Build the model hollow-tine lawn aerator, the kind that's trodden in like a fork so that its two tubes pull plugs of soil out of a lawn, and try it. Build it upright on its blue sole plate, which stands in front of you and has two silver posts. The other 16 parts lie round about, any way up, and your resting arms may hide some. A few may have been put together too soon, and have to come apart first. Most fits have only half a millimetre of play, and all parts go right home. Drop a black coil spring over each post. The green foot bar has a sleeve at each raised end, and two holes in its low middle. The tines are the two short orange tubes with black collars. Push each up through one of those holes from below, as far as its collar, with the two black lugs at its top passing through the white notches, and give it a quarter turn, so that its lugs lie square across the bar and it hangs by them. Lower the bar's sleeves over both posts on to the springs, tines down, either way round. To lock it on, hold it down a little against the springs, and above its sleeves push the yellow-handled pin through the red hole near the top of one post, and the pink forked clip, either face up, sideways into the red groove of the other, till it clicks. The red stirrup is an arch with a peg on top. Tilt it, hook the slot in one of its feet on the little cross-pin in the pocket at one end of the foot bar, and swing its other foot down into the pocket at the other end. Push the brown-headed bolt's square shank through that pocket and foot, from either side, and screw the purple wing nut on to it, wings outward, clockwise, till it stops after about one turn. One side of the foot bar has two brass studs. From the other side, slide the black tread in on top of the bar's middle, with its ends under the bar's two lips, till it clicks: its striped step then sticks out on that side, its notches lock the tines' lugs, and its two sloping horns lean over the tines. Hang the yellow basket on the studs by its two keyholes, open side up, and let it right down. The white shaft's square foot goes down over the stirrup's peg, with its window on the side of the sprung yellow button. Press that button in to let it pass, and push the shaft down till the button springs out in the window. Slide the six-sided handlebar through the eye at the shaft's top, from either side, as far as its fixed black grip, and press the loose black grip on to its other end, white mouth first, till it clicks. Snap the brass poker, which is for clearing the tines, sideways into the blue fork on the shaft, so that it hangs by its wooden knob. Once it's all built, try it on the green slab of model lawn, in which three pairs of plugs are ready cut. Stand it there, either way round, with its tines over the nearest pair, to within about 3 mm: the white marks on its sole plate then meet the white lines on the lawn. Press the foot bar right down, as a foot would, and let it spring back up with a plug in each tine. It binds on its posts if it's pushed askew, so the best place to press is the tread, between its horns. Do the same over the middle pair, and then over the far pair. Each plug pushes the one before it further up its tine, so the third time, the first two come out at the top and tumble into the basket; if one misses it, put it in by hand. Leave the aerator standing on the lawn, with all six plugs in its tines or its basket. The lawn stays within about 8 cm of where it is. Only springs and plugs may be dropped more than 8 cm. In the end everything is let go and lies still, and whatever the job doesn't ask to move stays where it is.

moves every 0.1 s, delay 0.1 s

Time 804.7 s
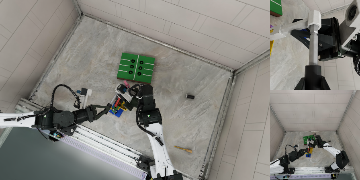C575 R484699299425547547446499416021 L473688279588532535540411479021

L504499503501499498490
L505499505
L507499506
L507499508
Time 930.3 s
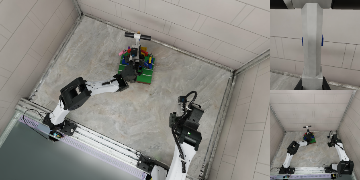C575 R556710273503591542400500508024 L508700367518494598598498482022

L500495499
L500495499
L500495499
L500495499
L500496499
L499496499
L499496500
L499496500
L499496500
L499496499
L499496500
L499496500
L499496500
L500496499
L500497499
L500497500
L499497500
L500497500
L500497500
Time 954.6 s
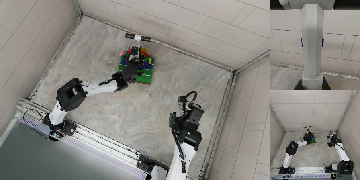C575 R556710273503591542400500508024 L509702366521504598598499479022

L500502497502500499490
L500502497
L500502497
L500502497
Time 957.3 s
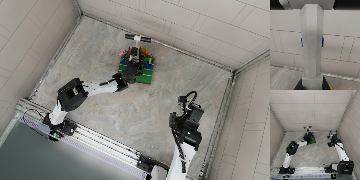C575 R556710273503591542400500508024 L508702365520502598598498480022

L497484500
L497488500501499499490
L498491500
L498494500500499500490
L498497500
L498500499499499501490
L498503499
L498503499
L497503500
L497502500
L497502500
L498503499
L498502499
L498502500
L497502500
L498502500
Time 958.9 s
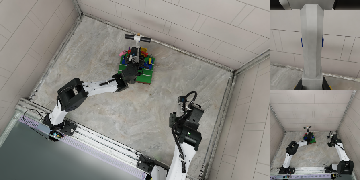C575 R556710273503591542400500508024 L508702365520502598598497481022

L498502500
L498502500
L498502500
L499502499
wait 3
L498495502
L498488503501499499490
L498482503502499498490
L499475504503499496490
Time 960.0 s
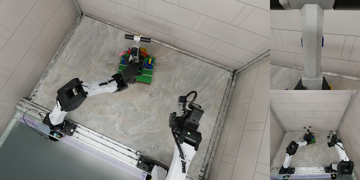C575 R556710273503591542400500508024 L508702365520503598598498480022

L499470504503499495490
L499464504504499493490
L498465504504499493490
L498466504505499492490
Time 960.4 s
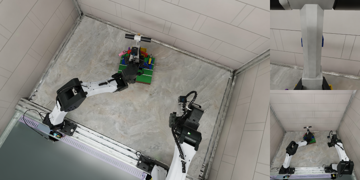C575 R556710273503591542400500508024 L508702365520504598598500480022

L498466504505499492490
L498466504505499492490
L498465504505499491490
L498466504505499491490
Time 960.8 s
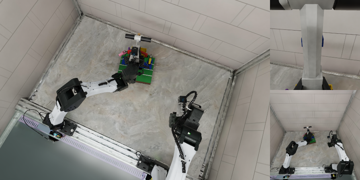C575 R556710273503591542400500508024 L508702365520505598598500480022

L498466504505499491490
L498468503505499491490
L498468503505499491490
L498469502506499491490
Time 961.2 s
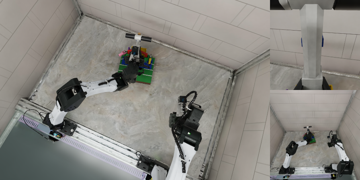C575 R556710273503591542400500508024 L508702366519506598598501481022

L499470501506500491490
L501472499505501491490
L503473498505501491490
L503475497505502491490
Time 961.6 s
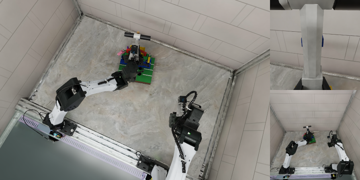C575 R556710273503591542400500508024 L507700367517504598598501483022

L503480497504501492490
L503488497503502495490
L504497498
L504504498
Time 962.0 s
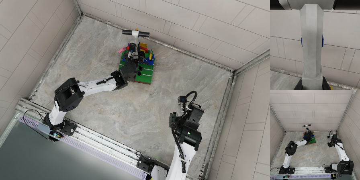C575 R556710273503591542400500508024 L507693367517499598598494483022

L503507499
L502507499
L502507500
L502507500
L502507500
L501507500
L502507500
L501507500
L501507500
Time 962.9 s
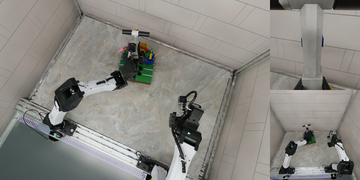C575 R556710273503591542400500508024 L507692367518498598598493482022

L501507500
L500506500
L500506500
L501512498498500503490
L502517497497500504490
L502522497496500505490
L502527497496500507490
L502529496496500507490
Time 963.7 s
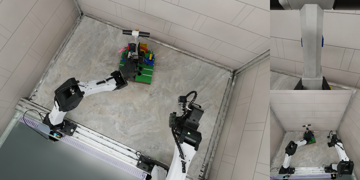C575 R556710273503591542400500508024 L507693367518499598598494482022

L502530496496500507490
L503526497496500506490
L503523497497500505490
L503521498497500504490
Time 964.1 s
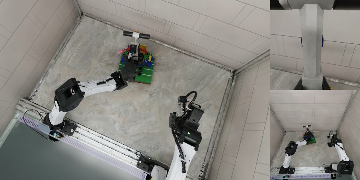C575 R556710273503591542400500508024 L507696366518501598598497482022

L502520498497499504490
L502520498497499504490
L502520498498499504490
L502518499498500503490
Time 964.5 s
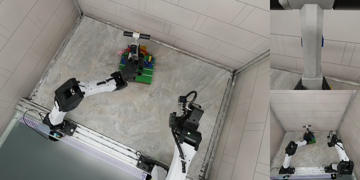C575 R556710273503591542400500508024 L507697366519502598598498481022

L501516500498500503490
L499509501
L499502501
L499498501
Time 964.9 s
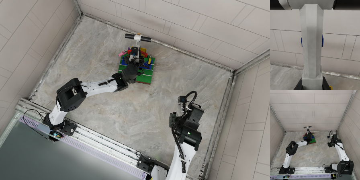C575 R556710273503591542400500508024 L508702365519504598598500481022

L499498501
L499498501
hold
L499498501
hold
L499498502500499499490
L498497504
L499497503
L500497502
L500498502501499499490
L500500502
L500503502
L500506502
L500506502
L500506502
L499506502
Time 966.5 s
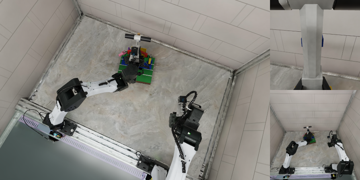C575 R556710273503591542400500508024 L508702365519504598598499481022

L499506502
L499506502
L499506501
L499505501
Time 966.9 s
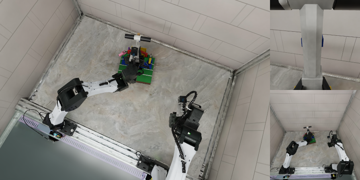C575 R556710273503591542400500508024 L508702365519502598598498481022

L499505501
L499505501
L499505501
L500505501
L500505501
L500504501
L500504500
L500504501
L500504501
L500504500
L500500499499500502490
L500495499498501502490
L500495499
L500495499
L499497499
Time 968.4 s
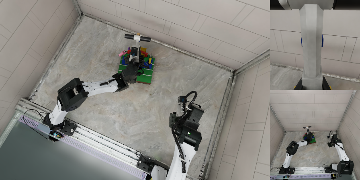C575 R556710273503591542400500508024 L508702366518502598598498482022

L499498499499500501490
L499501499
L499504499499500502490
L499504499
L499504499
L499504499
L499504499
L499504499
L499504499
L499504499
L499504499
L499504499
L499504499
L499504499
L499503499
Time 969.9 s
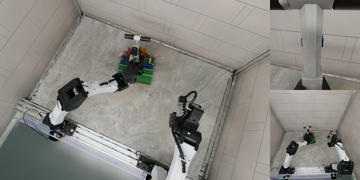C575 R556710273503591542400500508024 L508702366518502598598498482022

L500503499
L500502499
L500502499
L500502499
L500502499
L500502499
L500502500
L500502500
L500502500
L500502500
L502510499498500503490
L503519498497500505490
L503532498495500509490
L502545497494500513490
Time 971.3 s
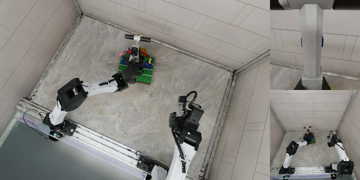C575 R556710273503591542400500508024 L508703365519503598598499481022

L499561498491500517490
L496577500488500520490
L493592498486500523490
L490606495484500526490
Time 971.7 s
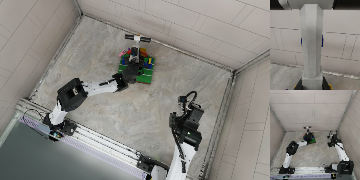C575 R556710273503591542400500508024 L508704365519505598598499481022

L488617490483500530490
L486623486483501534490
L483628484482501538490
L479638483481501543490
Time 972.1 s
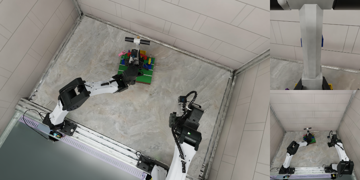C575 R556710273503591542400500508024 L508710365519507598598499481022

L475645484478500546490
L471654484476500550490
L470654485474500549490
L470654485473501548490
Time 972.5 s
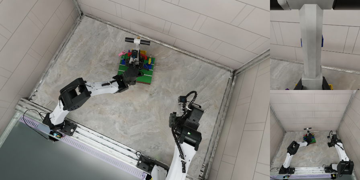C575 R556710273503591542400500508024 L508710365518506598598500482022

L469653483473501547490
L468653483473501546490
L469652481474501546490
L470652479475502546490
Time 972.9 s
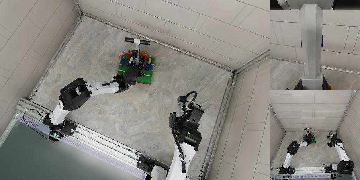C575 R556710273503591542400500508024 L508710365518506598598499482022

L471652479475502547490
L472652480476502548490
L471652481475501548490
L470652483474501548490
L470653483474501548490
L470653483474501548490
L481612490482501535490
L493571496489500522490
L497541498494500514490
L500512501499500506490
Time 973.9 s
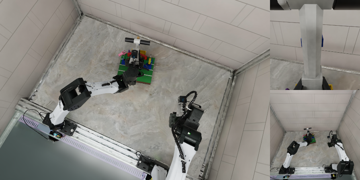C575 R556710273503591542400500508024 L508710365518506598598499482022

L501494501501500502490
L502475501503500498490
L502477501
L503483501
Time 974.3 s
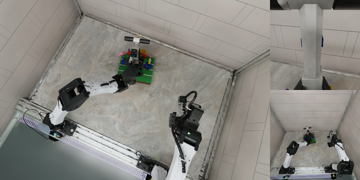C575 R556710273503591542400500508024 L507705365518503598598498482022

L503493502
L503498502
L503498501
L503498501
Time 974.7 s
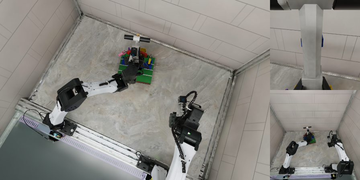C575 R556710273503591542400500508024 L507703365518503598598498482022

L503498501
L503498501
L502498501
L502499501
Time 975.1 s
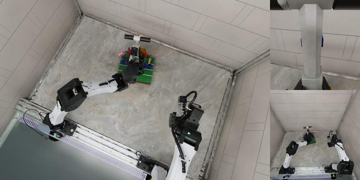C575 R556710273503591542400500508024 L508702365518504598598499482022

hold
hold
hold
hold
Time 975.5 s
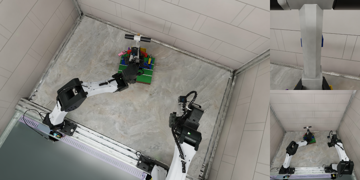C575 R556710273503591542400500508024 L508702365518504598598500482022

L501499501500500499516
L501499501500500499516
L501500500500500499515
hold
L500502500
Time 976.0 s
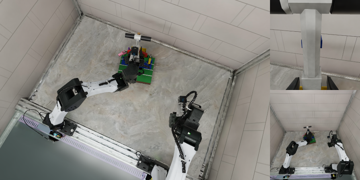C575 R556710273503591542400500508024 L508701365518504598598499482037

L500502500
L500502500
L500502500
L500502500
L500502500
L500502500
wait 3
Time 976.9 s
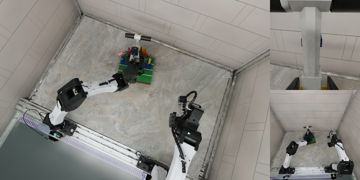C575 R556710273503591542400500508024 L508702365518504598598499482037

hold
L500501489500502501500
L499501478499504502500
L500500470498509504495
L502491465498514503495
L501475473499516499482
L498469483499516497485
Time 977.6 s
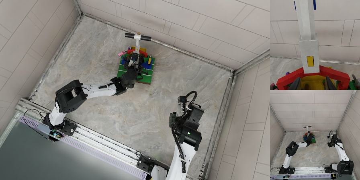C575 R556710273503591542400500508024 L507709359524510597597506475030

L496475488498516499480
L495486489497516501487
L489493491495517505488
L486494492494517506500
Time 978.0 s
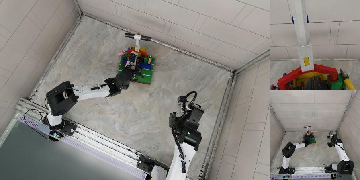C575 R556710273503591542400500508024 L507705355538513592592505461002

L482494489492519507500
L480493486490521508500
L474497479487524508500
L469502473485526509500
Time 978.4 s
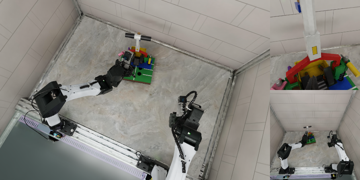C575 R556710273503591542400500508024 L499707353552526581583507445000

L462503470485523508500
L459501469487520506500
L465498473491514503500
L472495479494510501500
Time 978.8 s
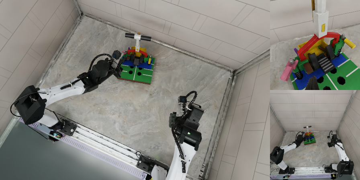C575 R556710273503591542400500508024 L487707348561539569574503432000

L484495485497507500500
L492496490499505500500
L496495492501504500500
L496493494502503500500
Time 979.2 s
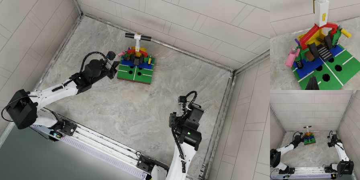C575 R556710273503591542400500508024 L483708345564543563570499429000

L496493495502502500500
L496492495
L496492496
L498493498
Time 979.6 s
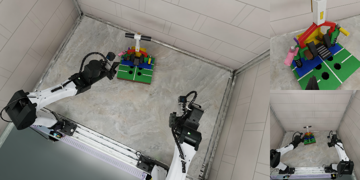C575 R556710273503591542400500508024 L482707344565543562569500428000

L499497499
hold
hold
hold
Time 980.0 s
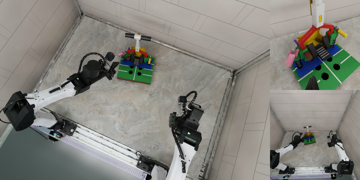C575 R556710273503591542400500508024 L482706343566542562569501427000

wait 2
L500511492498512509500
L500521483497525518500
L501511489497532518500
L505494497498536514500
L512482513498532507500
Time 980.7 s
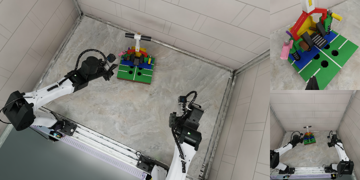C575 R556710273503591542400500508024 L480709342570552549554507416000

L514485521497528503500
L514495518495524501500
L512500514494521500500
L511501511494518499500
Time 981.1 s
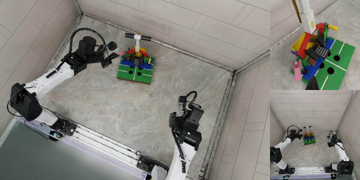C575 R556710273503591542400500508024 L482701352578553533534508406000

L511498512495517497500
L509498511495515496500
L508499511495514496500
L506502509495514496500
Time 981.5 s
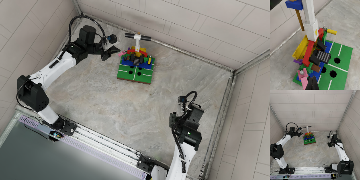C575 R556710273503591542400500508024 L484699358583552521521505402000

L506503509495515496500
L505505509495515496500
L504507509495516496500
L503510509495516495500
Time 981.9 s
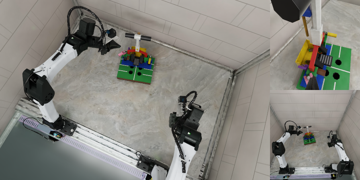C575 R556710273503591542400500508024 L484698364587548511511503401000

L502513510495516495500
L501517510495515495500
L501519509495514495500
L502522506495514495500
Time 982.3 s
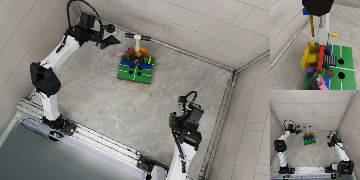C575 R556710273503591542400500508024 L484700370590544500499502400000

L502522503495514494500
L504525506496514492500
L505527509497513491500
L514529508497510493500
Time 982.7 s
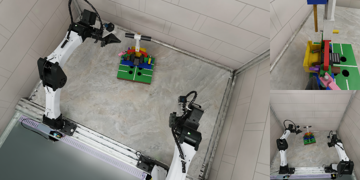C575 R556710273503591542400500508024 L484705375591539491489502401000

L522531505497507495500
L525525494495506497500
L524518489495505497500
L521510487496505498500
